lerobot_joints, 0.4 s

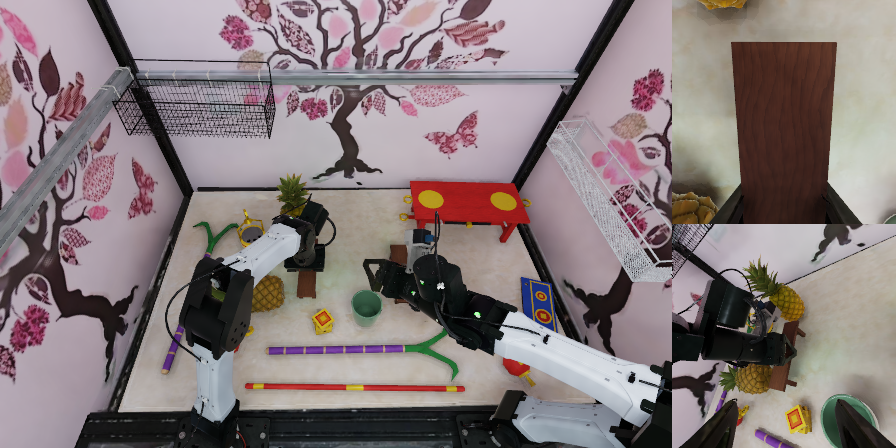R joints 48 67 50 -7 13 47, 280 -38 247, 75 52 -41, 21 -77 -60, 71. L joints -25 113 88 -50 -5 -24, 395 134 69, 26 -4 -96, -2 -100 3, 48. Camera -118 65 880, 63 -1 -77, -1 -100 0
{"right_j1.pos": 48.5, "right_j2.pos": 67.4, "right_j3.pos": 50.1, "right_j4.pos": -7.4, "right_j5.pos": 12.6, "right_j6.pos": 47.2, "right_grip.pos": 77, "left_j1.pos": -24.7, "left_j2.pos": 113.1, "left_j3.pos": 87.7, "left_j4.pos": -49.9, "left_j5.pos": -4.6, "left_j6.pos": -23.9, "left_grip.pos": 52}

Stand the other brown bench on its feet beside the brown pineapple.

{"right_j1.pos": 46.0, "right_j2.pos": 73.2, "right_j3.pos": 62.5, "right_j4.pos": -30.7, "right_j5.pos": 8.6, "right_j6.pos": 32.0, "right_grip.pos": 76, "left_j1.pos": -24.7, "left_j2.pos": 112.7, "left_j3.pos": 87.0, "left_j4.pos": -50.3, "left_j5.pos": -5.3, "left_j6.pos": -24.7, "left_grip.pos": 40}
